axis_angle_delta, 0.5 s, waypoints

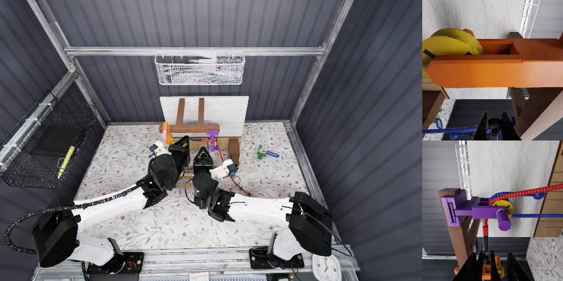R 304 -35 298, 100 -1 0, 0 1 -100, 32. L 359 30 307, 96 -27 0, 0 0 100, 13. Camera -131 -53 891, 64 -2 -77, -2 -100 0

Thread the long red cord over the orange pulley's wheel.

right position: 0.6 0.2 0.3; rotation: -0.37 -0.58 0.73 0.4; gripper: 3.2
left position: -1.7 0.5 -0.8; rotation: -0.03 0.01 1.00 0.6; gripper: 0.0
